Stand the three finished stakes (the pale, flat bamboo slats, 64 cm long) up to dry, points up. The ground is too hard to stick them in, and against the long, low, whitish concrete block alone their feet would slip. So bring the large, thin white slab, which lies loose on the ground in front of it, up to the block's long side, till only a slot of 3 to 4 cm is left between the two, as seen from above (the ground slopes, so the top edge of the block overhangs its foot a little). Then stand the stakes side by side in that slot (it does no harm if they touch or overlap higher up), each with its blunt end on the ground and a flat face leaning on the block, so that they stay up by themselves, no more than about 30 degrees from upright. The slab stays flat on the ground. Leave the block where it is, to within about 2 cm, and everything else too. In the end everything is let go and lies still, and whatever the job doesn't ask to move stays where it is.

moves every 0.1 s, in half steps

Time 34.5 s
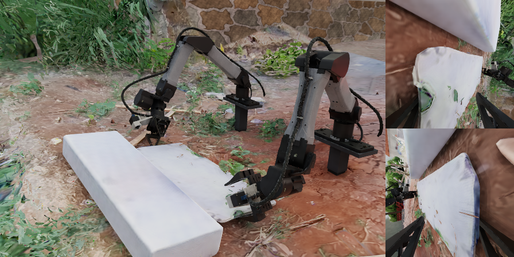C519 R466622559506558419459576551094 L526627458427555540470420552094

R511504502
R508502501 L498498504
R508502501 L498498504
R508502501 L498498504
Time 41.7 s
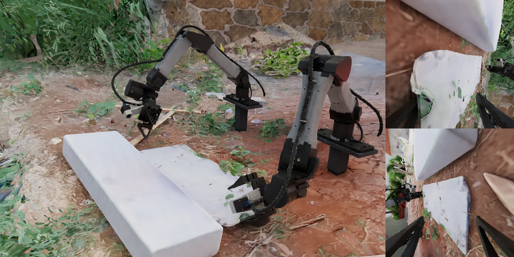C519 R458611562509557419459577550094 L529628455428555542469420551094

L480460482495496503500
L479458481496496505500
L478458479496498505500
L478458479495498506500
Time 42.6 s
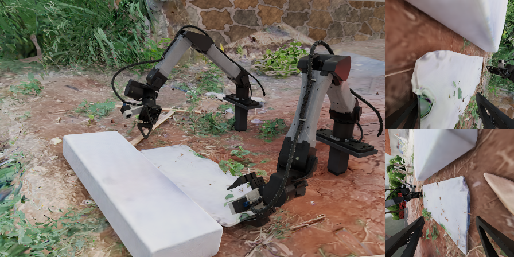C519 R458611562509557419459577550094 L528628455429557542466420550094

L479458481492500510500
L480460482492500510500
L482460481494500512500
L481462484494500512500
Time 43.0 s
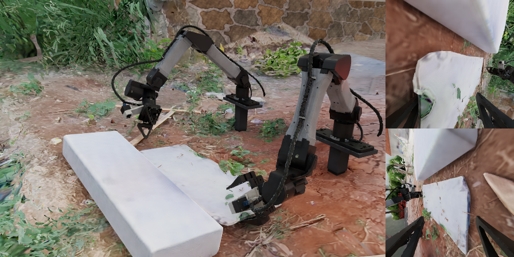C519 R458611562509557419459577550094 L528627455430558541464421549094

L481466484492502513500
L484476487494502512500
L489484491495502511500
L492490496497502510500
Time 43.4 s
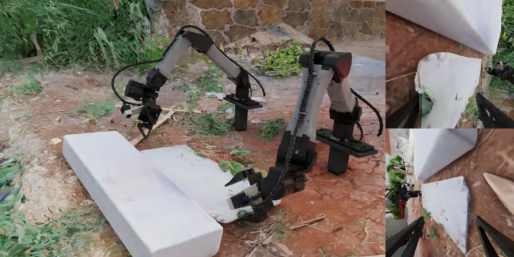C519 R458611562509557419459577550094 L526624453428557540466421551094

L494494499497502507500
L496494501499502506500
L497496502
L498496501
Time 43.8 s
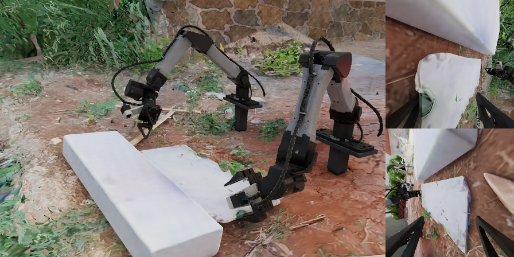C519 R458611562509557419459577550094 L526624453427556540467421552094

hold
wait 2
R496488508 L501500504
R494476516 L503502505
R491464543503496505500 L505506507
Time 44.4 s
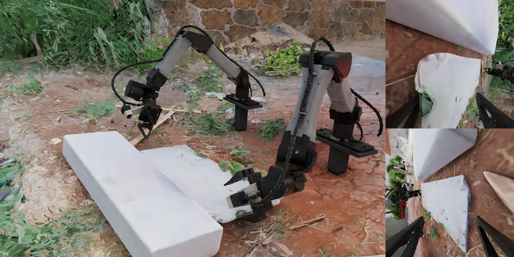C519 R459611562510558419460577550094 L526623453427556540468421552094

R490452566507490510500 L509510509
R485450559506492513500 L509510509
R487456568508486519492 L509514509
R498472574513482522492 L508520511
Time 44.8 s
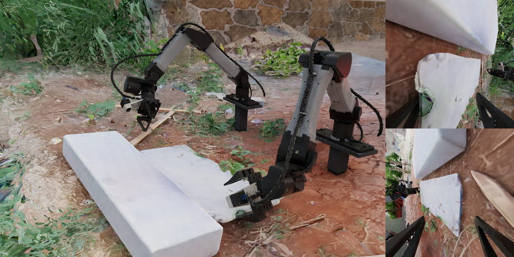C519 R456607572510560421456574551089 L525623452427555540469421553094

R505486577516478523495 L508522511
R506494586520478525493 L511528512
R503498595521476527493 L512534514
R504498593521476527500 L513538515504498495500
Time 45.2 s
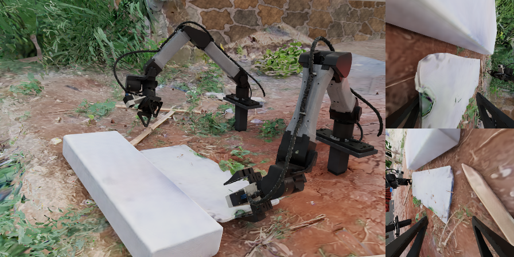C519 R457608582510566425446567551080 L525623452426554539470421553094

R507500597524474527493 L517544517505498494500
R508500599524474527493 L521550519506498491500
R512500594524474524500 L523554523508498490500
R516504599524474524493 L524558524510498486500
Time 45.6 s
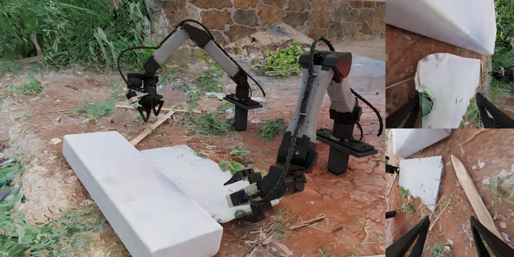C519 R455609595508573433433554551074 L525623452425554539471421554094

R518508599526472523493 L527560528511498485500
R519508597525474522500 L530564528511498485500
R517508598525472522495 L533564523511498485500
R517508601526472523495 L535564519511498485500
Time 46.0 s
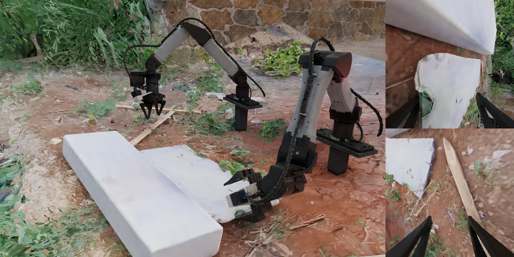C519 R456611611505581442421539548065 L525623452425554539471421554094

R518508595525474522500 L536564516513498484500
R517512598527474520500 L540562508513498484500
R514512597527472520500 L544562503513498484500
R512512594525472522500 L546560499513498484500
